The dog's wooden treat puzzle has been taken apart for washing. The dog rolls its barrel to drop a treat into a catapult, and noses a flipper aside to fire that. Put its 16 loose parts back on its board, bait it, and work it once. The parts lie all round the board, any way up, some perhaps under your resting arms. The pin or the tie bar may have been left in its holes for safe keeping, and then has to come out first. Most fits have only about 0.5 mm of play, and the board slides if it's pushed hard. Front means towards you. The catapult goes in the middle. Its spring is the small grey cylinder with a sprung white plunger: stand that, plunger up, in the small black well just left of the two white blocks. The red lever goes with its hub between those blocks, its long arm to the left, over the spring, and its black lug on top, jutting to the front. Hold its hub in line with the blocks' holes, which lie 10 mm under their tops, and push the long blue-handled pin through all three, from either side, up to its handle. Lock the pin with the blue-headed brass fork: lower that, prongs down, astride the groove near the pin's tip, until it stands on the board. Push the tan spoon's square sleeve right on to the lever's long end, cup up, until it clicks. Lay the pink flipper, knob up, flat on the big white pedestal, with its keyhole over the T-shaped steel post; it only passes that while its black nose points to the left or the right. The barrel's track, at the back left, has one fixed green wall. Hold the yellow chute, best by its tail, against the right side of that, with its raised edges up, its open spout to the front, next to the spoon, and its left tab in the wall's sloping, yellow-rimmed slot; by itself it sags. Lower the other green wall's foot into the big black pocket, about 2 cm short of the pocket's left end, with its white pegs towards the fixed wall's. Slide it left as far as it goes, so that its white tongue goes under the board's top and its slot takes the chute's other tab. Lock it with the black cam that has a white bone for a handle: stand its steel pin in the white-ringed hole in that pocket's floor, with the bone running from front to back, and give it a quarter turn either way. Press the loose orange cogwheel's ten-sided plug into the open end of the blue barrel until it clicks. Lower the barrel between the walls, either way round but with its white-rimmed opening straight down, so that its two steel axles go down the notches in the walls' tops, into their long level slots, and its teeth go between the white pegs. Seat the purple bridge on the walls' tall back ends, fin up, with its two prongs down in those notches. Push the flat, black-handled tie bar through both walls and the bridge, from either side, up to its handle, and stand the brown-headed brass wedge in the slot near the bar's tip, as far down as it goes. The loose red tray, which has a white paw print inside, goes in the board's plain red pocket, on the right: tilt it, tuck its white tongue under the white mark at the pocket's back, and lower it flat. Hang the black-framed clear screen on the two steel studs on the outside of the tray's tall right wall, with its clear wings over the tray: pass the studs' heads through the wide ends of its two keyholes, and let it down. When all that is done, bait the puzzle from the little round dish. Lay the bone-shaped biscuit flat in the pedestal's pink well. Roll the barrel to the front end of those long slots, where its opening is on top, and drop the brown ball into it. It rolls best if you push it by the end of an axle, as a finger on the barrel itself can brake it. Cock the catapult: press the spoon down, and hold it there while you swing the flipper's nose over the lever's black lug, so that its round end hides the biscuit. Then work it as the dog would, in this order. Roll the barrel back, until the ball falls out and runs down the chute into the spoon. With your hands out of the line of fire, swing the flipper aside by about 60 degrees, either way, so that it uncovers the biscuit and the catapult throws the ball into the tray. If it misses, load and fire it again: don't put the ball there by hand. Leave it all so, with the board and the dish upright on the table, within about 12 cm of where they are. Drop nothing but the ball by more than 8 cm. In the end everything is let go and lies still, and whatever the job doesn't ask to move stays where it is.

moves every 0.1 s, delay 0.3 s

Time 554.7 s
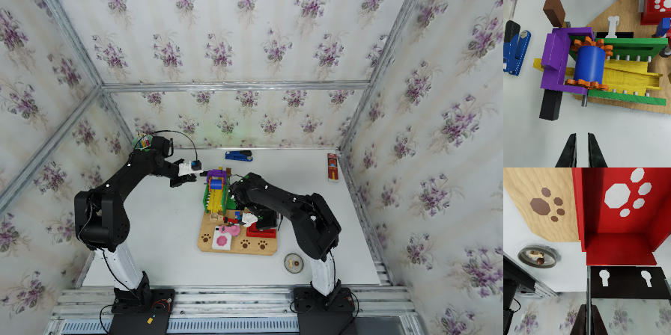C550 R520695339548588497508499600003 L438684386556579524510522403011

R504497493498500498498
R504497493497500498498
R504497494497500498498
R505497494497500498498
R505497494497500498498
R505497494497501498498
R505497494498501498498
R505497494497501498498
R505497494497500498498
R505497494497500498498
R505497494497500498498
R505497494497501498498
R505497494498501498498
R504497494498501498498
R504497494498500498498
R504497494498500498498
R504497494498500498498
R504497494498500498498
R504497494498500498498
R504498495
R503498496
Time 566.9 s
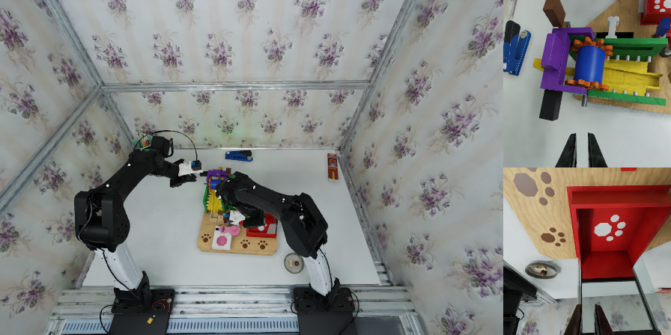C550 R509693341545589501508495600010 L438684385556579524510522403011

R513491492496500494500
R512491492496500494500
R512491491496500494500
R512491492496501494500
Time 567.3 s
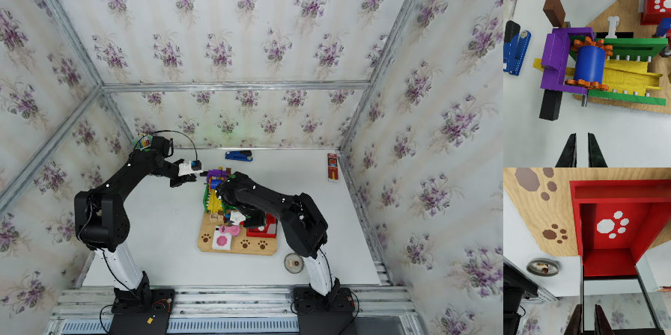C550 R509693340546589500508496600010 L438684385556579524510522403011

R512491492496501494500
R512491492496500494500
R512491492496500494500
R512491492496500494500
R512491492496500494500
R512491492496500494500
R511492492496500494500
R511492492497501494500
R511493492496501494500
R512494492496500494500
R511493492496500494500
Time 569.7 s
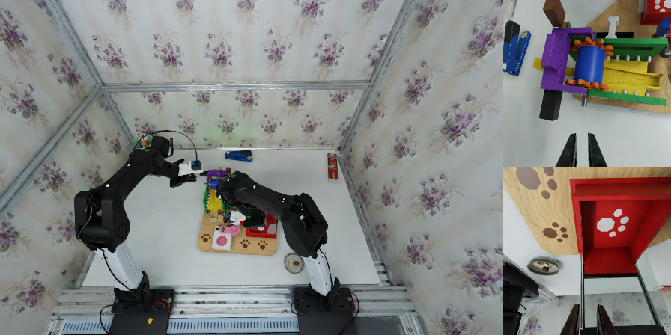C550 R509691340545589500510495599020 L438684385556579524510522403011

R544466461512544516500
R549486453507549512500
R548498449505552511500
R542512452504554511500
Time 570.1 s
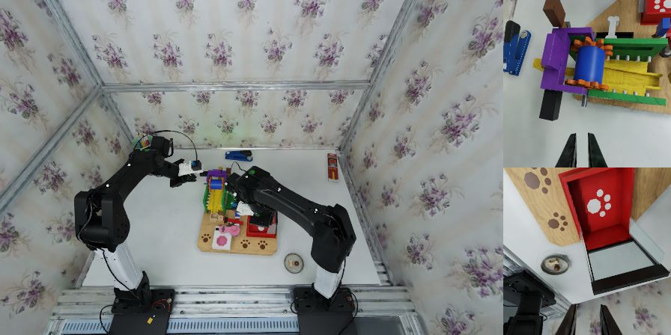C550 R517677333528596506540482590020 L438684385556579524510522403011

R535520456504555511500
R521534468506555513500
R509544479508555516500
R498557493509551516500
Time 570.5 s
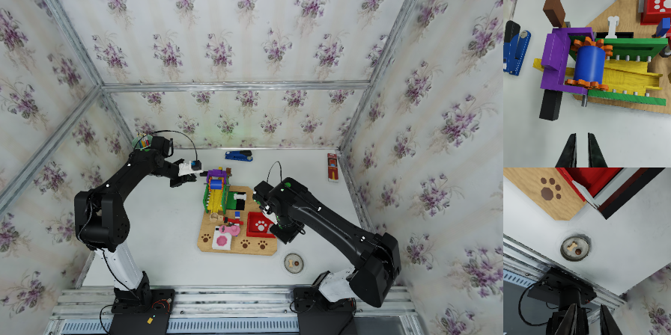C550 R533678316521598498580484558020 L438684385556579524510522403011

R490564504510547517500
R484561514510534514500
R480555521510523512500
R480542523510513510500
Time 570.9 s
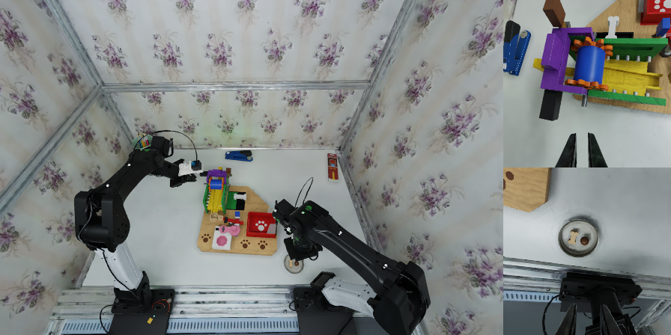C550 R539695307511599492599490512020 L438684385556579524510522403011

R484537521509508508500
R488523517508505507500
R490512514507503506500
R492504513506502505500
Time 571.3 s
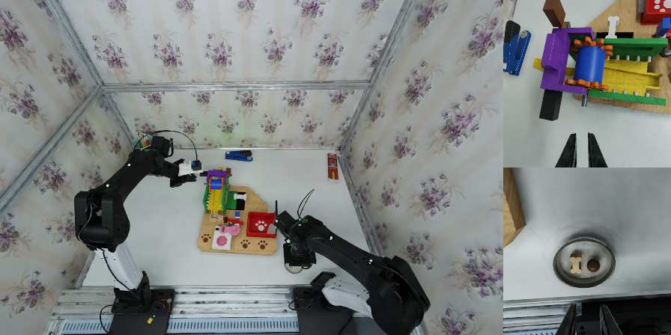C550 R537711309505600494600495495020 L438684385556579524510522403011

R495502509505502503500
R497502506503502502500
R498502505503502502500
R498502505503502502500
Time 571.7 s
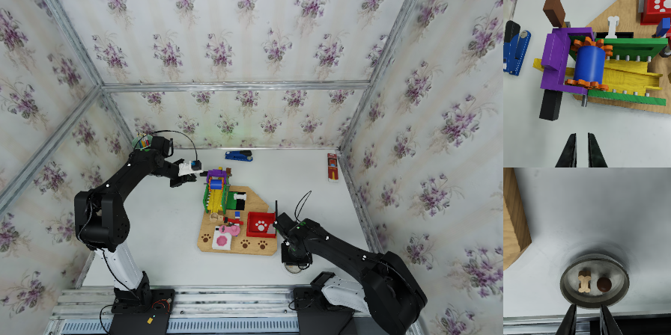C550 R535713311501600497600499494020 L438684385556579524510522403011

R498502505503501502500
R498502505503501502500
R499502504502501502500
R499502504502501502500
R499502504502501502500
R499502504503501501500
R499502504503501501500
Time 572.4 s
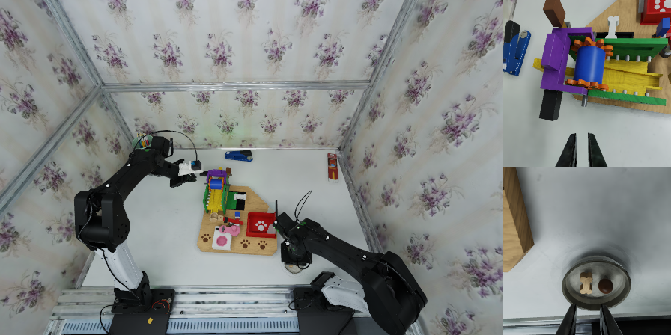C550 R535713311501600498600499493020 L438684385556579524510522403011

R499502504503501501500
R499502504502501502500
R499502504502501502500
R499502503
R499502503
R499502503
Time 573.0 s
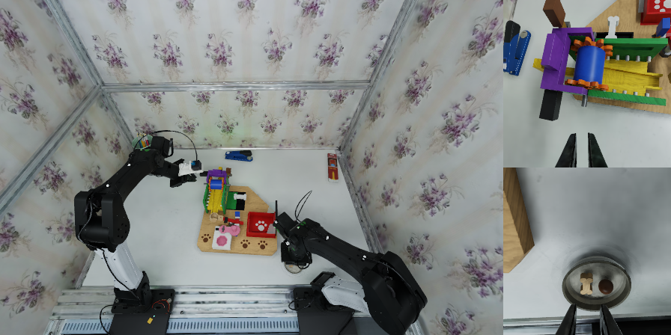C550 R535714311501600498600499492020 L438684385556579524510522403011

R499501503
R499501503
R500501502
R500501502
R500501502
R500501502
R500501502
R499501502
R499500502
R499500502
R499500502
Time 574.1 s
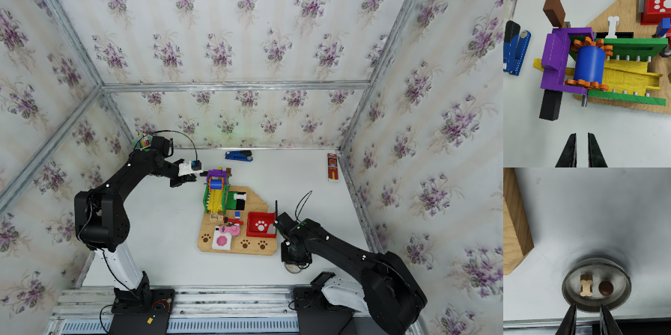C550 R535714311500600498600500492020 L438684385556579524510522403011

hold
hold
R499503500
R499506500
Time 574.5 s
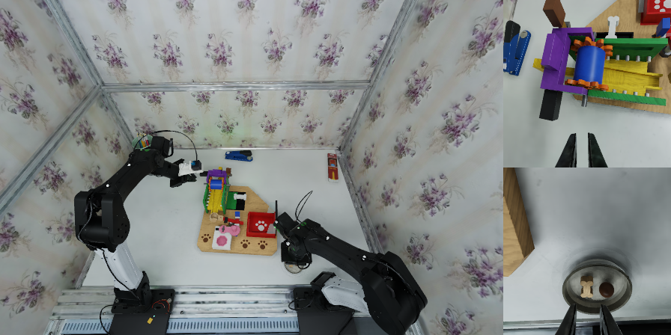C550 R535714312500600499600500492020 L438684385556579524510522403011

R499505500
R498506501
R497507501
R498509500
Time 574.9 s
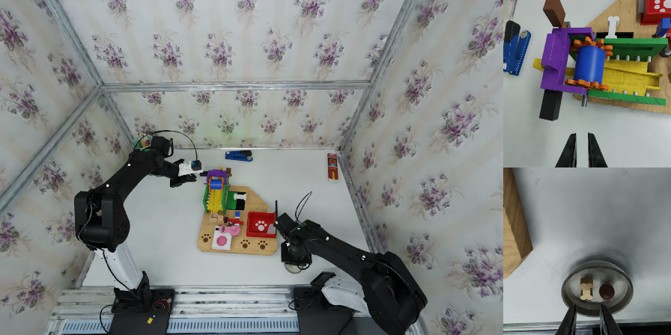C550 R535715311500600499600500492020 L438684385556579524510522403011

R498510500
R498507501
R498504501
R498502501
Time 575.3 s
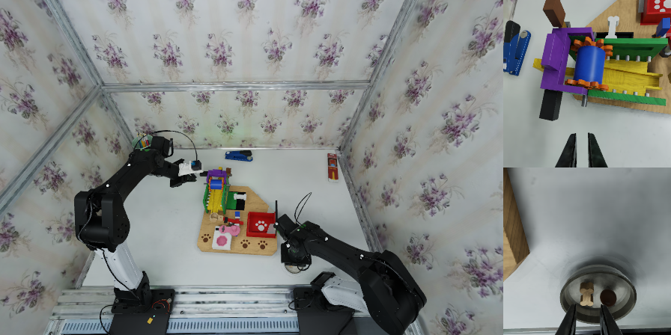C550 R535717312499600500600501492020 L438684385556579524510522403011

R498502500
R499502499
R499502499
R500502498
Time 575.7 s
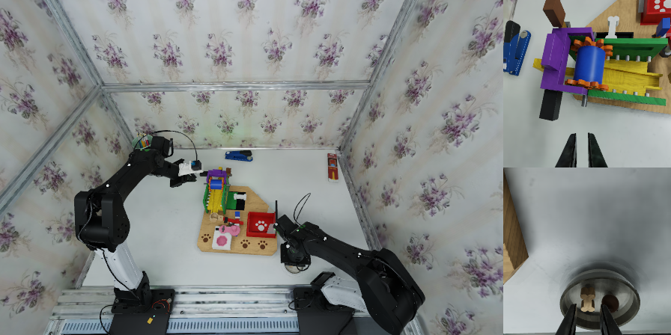C550 R534718312499600500600501492020 L438684385556579524510522403011

R499501498
R500501499
R499501499
hold
hold
R499501499
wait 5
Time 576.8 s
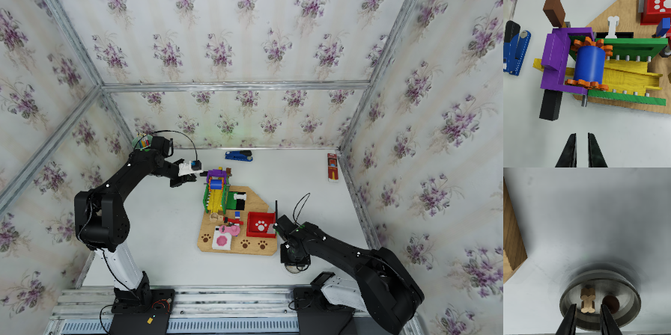C550 R534719312499600500600500491020 L438684385556579524510522403011

hold
R500502500500500500496
R500503500
R500505500
R500506499
R501508499
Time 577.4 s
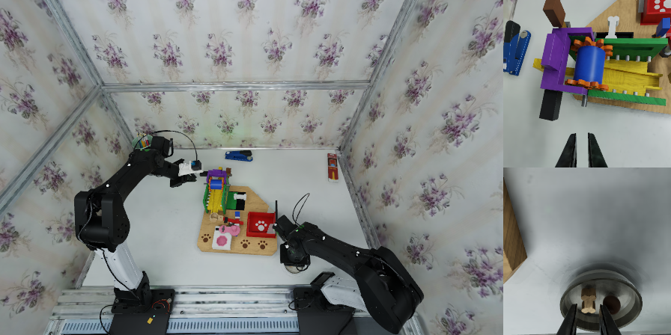C550 R534719312499600500600501491017 L438684385556579524510522403011

R501508498
R501506499
R501503499
R501502499
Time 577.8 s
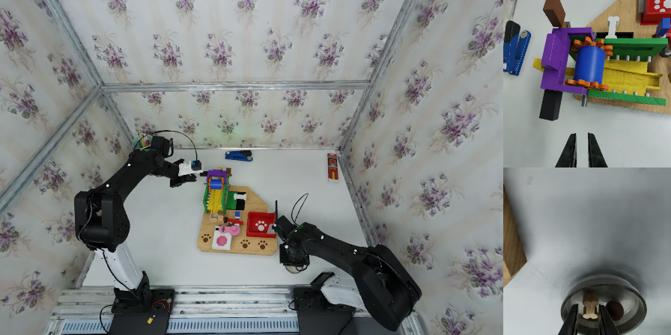C550 R534720312499600500600500491017 L438684385556579524510522403011

R502502498
R502502498
R502502498
R502502498
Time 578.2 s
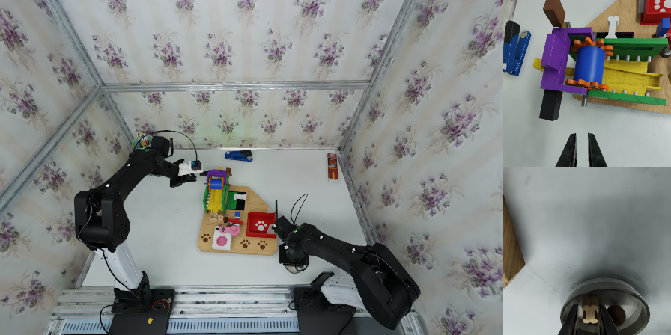C550 R534721312499600500600501491017 L438684385556579524510522403011

R502502497
R502502497
R502502498
R502501498
R502501498
R502501498
R502501498
R502501498
R501501498
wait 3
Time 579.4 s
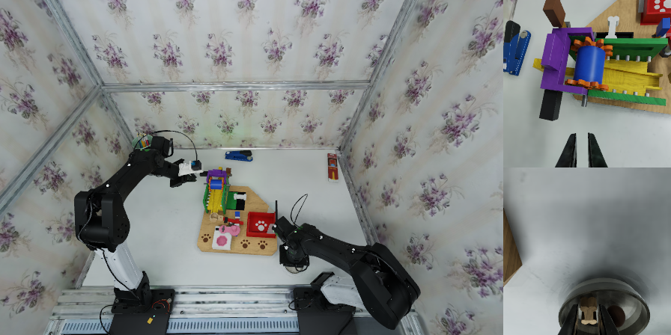C550 R534721312499600500600500491017 L438684385556579524510522403011

R500500500500500500483
R500500500500500500483
R500500500500500500489
R500500500500500500488
R500500500500500500488
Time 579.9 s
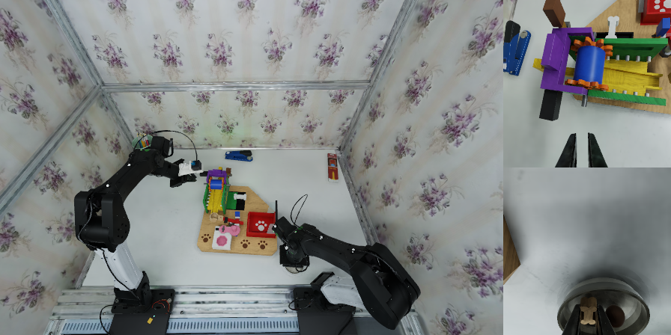C550 R534721312500600499600500491012 L438684385556579524510522403011

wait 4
R500489500 L505511508500500500489
R500479500 L509522516500501500489
R497460502 L512528521
R493445506501501500490 L513532522
R488438506500503500490 L509519518
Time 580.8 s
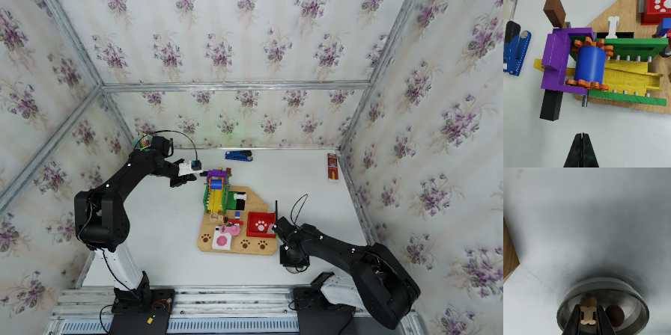C550 R534720311500600499600500491012 L439685386557579524509523403000

R487438504498504498490 L505506514503499500500
R483440502496506497490 L501499511504499500500
R479442503495508497490 L501499509503499500500
R469446506495509497490 L500500507
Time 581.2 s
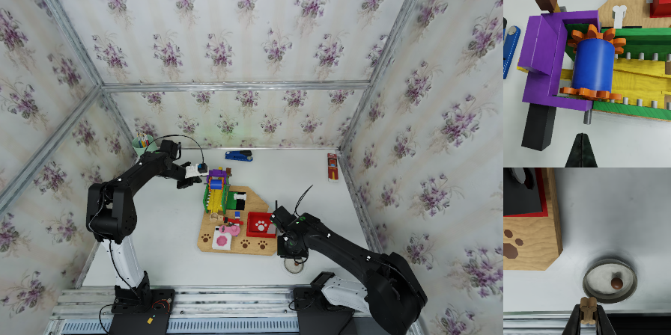C550 R528702317496600504599504491012 L442693390557579521508520402000

R461448509496511497490 L500500506
R447460512496512497490 L500501506
R439471514496513498490 L500501505
R432493513496513498490 L500501505
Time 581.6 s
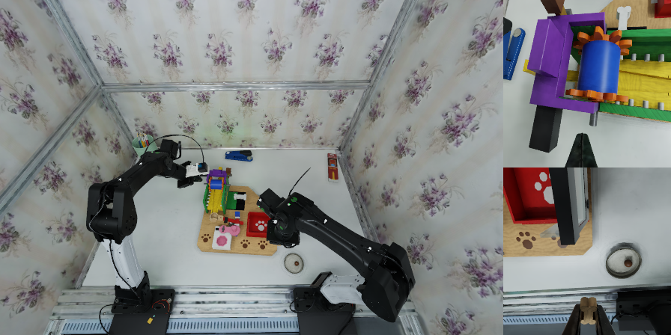C550 R516684321496600503599504486012 L442693391557579523508522403000

R429507512497513498490 L500501505
R430524510498513499490 L500501505
R432534509499512500490 L500501505
R442539508500510501490 L500501505
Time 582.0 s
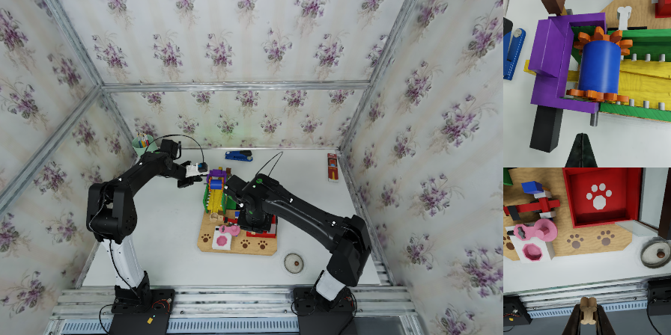C550 R493679327497600501597503477012 L442693391557579523508522403000

R448540508501509502490 L500501504
R462537508502507503490 L500501504
R472534508502505503490 L500501504
R482529507502503503490 L500501504
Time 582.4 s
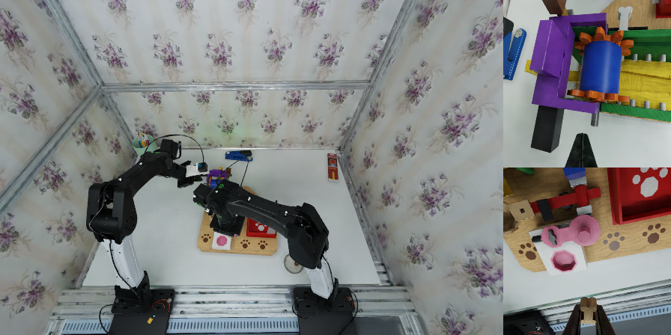C550 R474692328500600498595499470012 L442692391557579523508522403000

R490529505502502502490 L500501504
R495522503 L500501504
R496513503 L500502503
R495506503 L500503502
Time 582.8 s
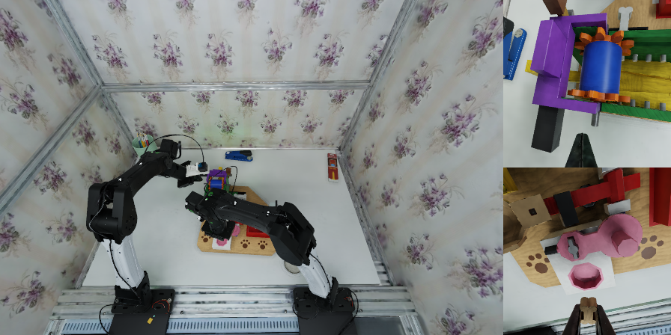C550 R468702330498600499594502466012 L442692391557579523509523403000

R497504503 L500504502
R499504502 L500504501
R500504501 L500504501
R500504501 L500504501
